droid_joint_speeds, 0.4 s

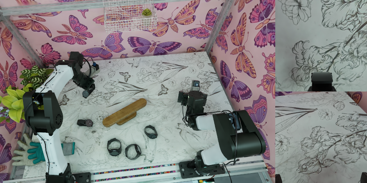R joints 2 87 19 41 19 5, 367 -341 86, 86 -29 -42, -29 -95 6, 92. L joints -9 124 105 -57 9 31, 468 209 91, 21 -18 -96, -65 -76 0, 19. Camera -87 -17 865, 54 -4 -84, -10 -99 -2

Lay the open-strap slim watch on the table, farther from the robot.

[0.00, 0.00, 0.00, 0.00, 0.00, 0.00, 0.00, 0.00, 0.04, -0.17, 0.21, 0.00, 0.00, 0.83]
